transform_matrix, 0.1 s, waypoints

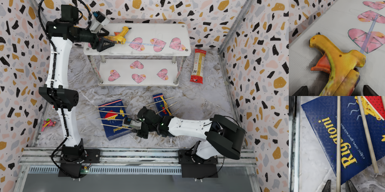R 131 33 71, 9 66 -74, 99 -15 -1, 20. L 479 142 364, 35 -80 -48, -91 -41 2, 76. Camera -125 -13 946, 46 -1 -89, 0 -100 1
right matrix: 0.114 0.989 0.091 0.131 0.735 -0.146 0.662 0.033 0.668 -0.009 -0.744 0.071; gripper: 0.020
left matrix: 0.217 -0.910 0.354 0.479 -0.431 -0.414 -0.801 0.142 0.876 0.021 -0.482 0.364; gripper: 0.076

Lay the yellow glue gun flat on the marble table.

right matrix: 0.107 0.989 0.101 0.132 0.724 -0.147 0.674 0.035 0.681 0.001 -0.732 0.077; gripper: 0.000
left matrix: 0.218 -0.909 0.354 0.478 -0.431 -0.416 -0.801 0.141 0.875 0.022 -0.483 0.364; gripper: 0.059
